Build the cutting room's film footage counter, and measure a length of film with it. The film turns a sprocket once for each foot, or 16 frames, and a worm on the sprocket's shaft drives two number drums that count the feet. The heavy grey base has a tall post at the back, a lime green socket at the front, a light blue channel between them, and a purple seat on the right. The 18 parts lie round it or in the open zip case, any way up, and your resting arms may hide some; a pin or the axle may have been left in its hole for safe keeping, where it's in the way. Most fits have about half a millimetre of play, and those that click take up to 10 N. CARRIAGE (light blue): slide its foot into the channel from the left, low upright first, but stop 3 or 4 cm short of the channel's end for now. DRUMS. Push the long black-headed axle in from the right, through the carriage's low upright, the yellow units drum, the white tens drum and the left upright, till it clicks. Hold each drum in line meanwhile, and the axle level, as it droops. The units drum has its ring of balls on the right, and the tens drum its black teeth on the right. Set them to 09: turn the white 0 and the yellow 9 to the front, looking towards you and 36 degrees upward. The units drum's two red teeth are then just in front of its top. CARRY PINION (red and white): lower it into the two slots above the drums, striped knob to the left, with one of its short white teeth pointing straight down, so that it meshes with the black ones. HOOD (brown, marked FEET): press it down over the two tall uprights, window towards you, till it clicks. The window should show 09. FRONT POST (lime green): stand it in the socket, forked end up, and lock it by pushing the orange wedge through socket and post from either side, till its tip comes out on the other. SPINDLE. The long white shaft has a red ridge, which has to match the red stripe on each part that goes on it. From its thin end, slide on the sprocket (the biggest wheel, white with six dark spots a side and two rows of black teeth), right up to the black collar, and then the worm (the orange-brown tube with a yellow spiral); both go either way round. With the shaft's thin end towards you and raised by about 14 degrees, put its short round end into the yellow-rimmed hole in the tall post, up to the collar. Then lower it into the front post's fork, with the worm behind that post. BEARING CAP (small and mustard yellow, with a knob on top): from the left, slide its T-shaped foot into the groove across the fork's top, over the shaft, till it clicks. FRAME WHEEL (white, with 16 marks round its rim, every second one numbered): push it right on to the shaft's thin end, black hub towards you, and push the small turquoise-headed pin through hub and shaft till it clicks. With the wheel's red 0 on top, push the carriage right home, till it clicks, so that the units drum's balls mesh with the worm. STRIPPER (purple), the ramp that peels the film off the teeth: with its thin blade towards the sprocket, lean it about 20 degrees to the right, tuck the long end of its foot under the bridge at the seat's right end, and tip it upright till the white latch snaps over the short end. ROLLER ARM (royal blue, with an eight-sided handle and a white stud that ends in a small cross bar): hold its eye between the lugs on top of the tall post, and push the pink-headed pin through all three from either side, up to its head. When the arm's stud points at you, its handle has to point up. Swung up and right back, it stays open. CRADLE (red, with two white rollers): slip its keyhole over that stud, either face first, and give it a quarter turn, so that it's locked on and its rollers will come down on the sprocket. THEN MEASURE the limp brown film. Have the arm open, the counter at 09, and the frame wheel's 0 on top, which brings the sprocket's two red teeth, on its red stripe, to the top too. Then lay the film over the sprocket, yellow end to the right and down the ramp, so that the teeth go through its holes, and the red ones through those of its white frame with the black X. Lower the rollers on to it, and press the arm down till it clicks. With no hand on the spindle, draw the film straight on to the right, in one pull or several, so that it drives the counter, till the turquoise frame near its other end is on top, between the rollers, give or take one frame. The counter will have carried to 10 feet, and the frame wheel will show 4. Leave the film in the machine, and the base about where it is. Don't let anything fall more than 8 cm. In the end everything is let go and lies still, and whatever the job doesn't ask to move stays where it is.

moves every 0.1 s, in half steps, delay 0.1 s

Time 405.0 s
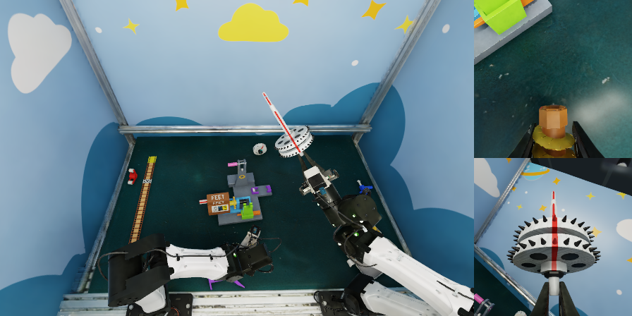C552 R548627356449465579580446527011 L518720320518585549589507455038

R454574502468460487490 L473426525534528524490
R452582505466460486490 L465424532539532528490
R459562503475470490490 L473444525531524522490
R459564503475470490490 L468450529531524522490
R460562501475470490490 L460454536532524525490
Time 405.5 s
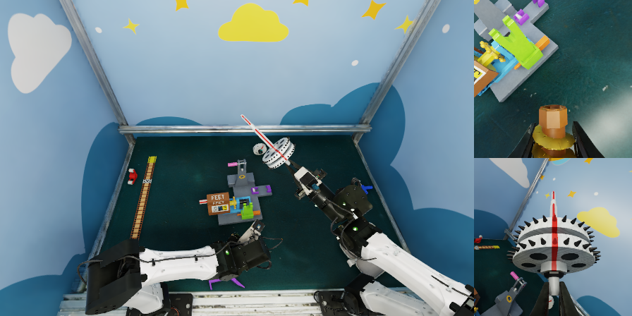C552 R541641358433485572567447552011 L515708325519576562580525445038

R469550503480476493490 L461462531527520521490
R467558506477474491490 L462458537529522521490
R462564505477472491490 L464456538532524520490
R468554504479476492490 L466464535529522518490
R466562503477474491490 L466458537530524516490
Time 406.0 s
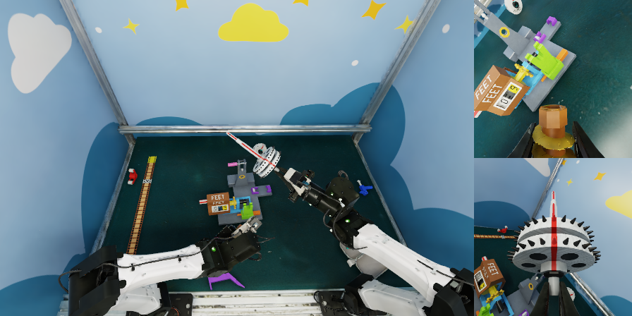C552 R536654361423501563555452568011 L507700332518567572568545442038

R464564502475472490490 L468454541533528516490
R468552504479474492490 L474460538530524514490
R466564503475474490490 L476456537532528513490
R466570500474470489490 L481454538534532514490
R470560498478474489490 L483462532528530512490
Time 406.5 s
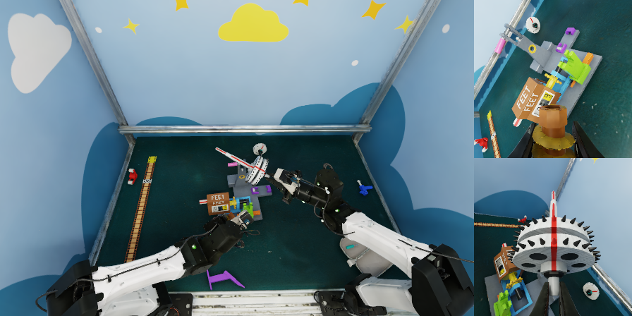C552 R530667363416516551542461582011 L498693341520555581555562444038

R470568498475472487490 L482454536534532511490
R468572497470470486490 L481450541535536513490
R475552497478474489490 L489462529529530508490
R479550495478476489490 L491456530533532509490
R481546492477474491490 L493452531536536511490
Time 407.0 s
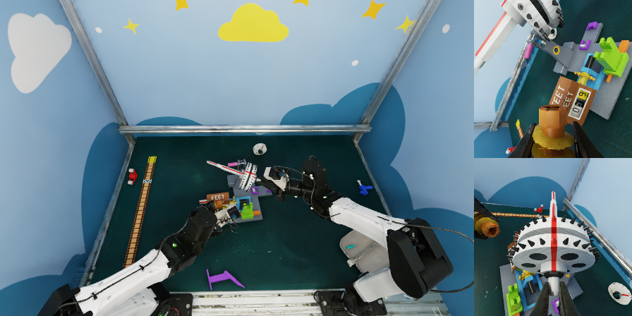C552 R526678367412529538530472591012 L490687349524543587542576450038

R482534495480476493490 L480450539541534512490
R486532492482478495490 L478442541544536511490
R493522485485482494490 L490440535545540512490
R492512484488482496490 L491438533547540513490
R494508484491486499490 L496442529546542515490
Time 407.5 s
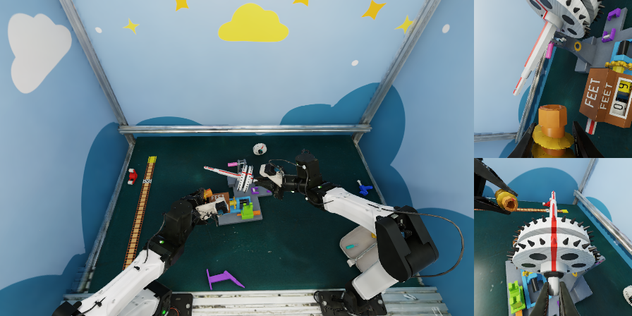C552 R523681369411535529522478595012 L478681359528529591529588463038

R495510482493488500490 L496446529546540518490
R498514479493490500490 L499448526545540519490
R497514480493490500490 L498448523546540518490
R497514480493490500490 L499448522548540519490
R497514480493490500490 L498446520548540519490
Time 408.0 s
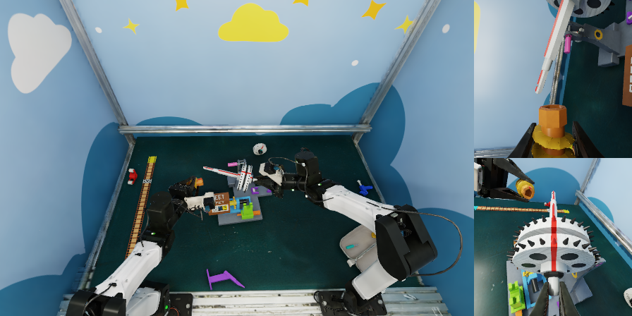C552 R523681369411535527521479596011 L470678369537517591514596477038

R497512483493492500490 L502442518549540520490
R499508487494494501490 L501436520553540522490
R499506492 L502432521554538524490
R501504496 L502434518556538525490
R501506498 L505444513555536526490
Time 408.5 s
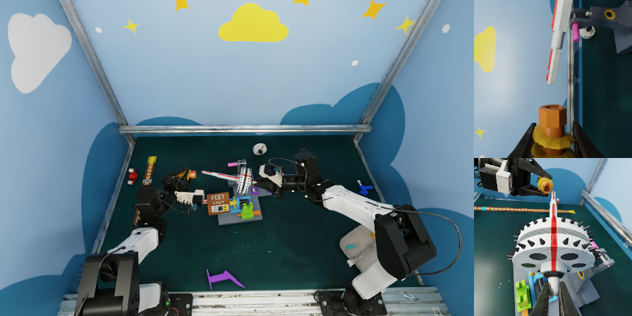C552 R523682367409536523517481597012 L464675376548505587500600495038

R501504498 L506456512552534527490
R500504500 L511472508543528523490
R500504500 L514484505533522519490
R500504500 L516486499527518514490
L523484492520516509490
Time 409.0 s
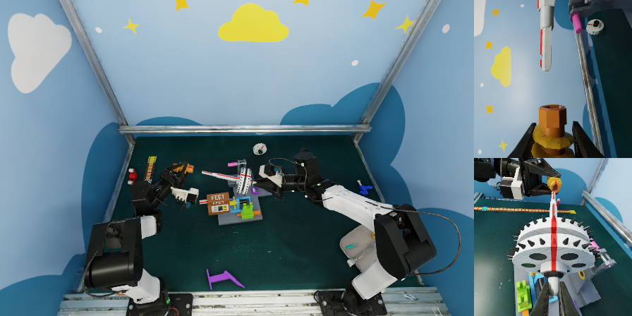C552 R523682367409536523517482597011 L463675381558496582489599513038

L525482488515514506490
L529484486512512504490
L532490486509512501490
L535494485506512502490
L535498485504512501490
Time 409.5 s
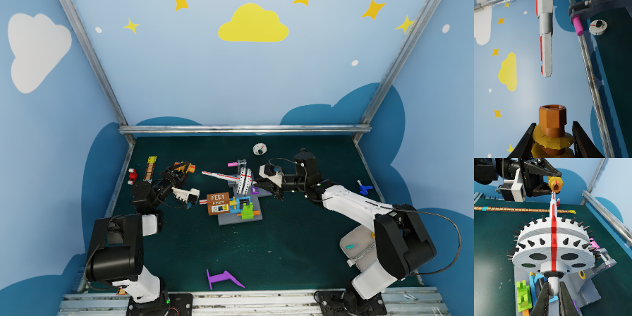C552 R523682367409536522517482597011 L465674381560493580487598518038

L529500486504512501490
L522500486503510500490
L516502487502508501490
L516500487502508501490
L516500487502508501490
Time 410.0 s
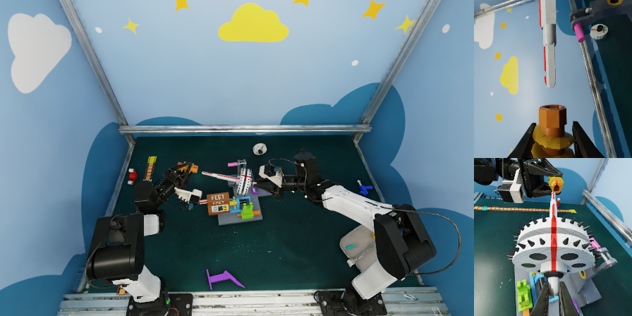C552 R523682367409536522517482597011 L467674381561492579487597519038

L516500487502508501490
L514500488500506500490
L511500488
L507498490
L503494495
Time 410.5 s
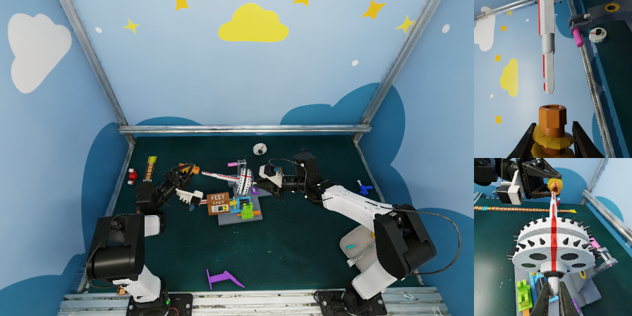C552 R523682367409536522517482597011 L469675380563493577488597519038

L502492497
L501492498
L500494500
hold
hold
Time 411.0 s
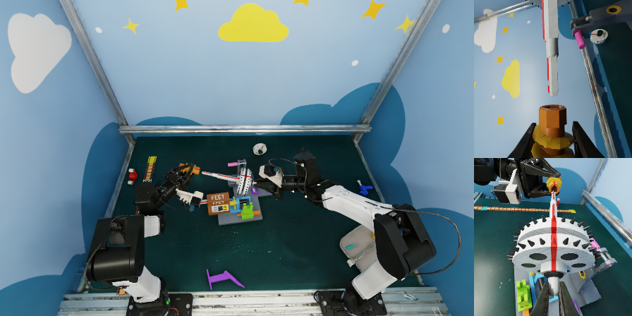C552 R523682367409536523517482597011 L469674379563492577488597520038

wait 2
L504504498498502499490
L510508497500504497490
L512510496500506497490
L510510497
L504514498495502497490
L500516500494502498490
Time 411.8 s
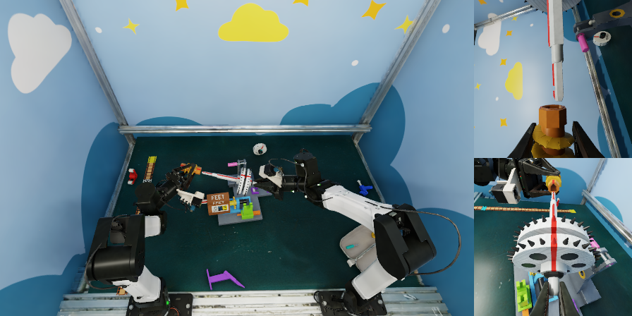C552 R523682367409536523517482597011 L470673379565490575488597522038

L502516501494500498490
L500514503494500498490
L499514502494500498490
L499514502
L499514502
L499510502
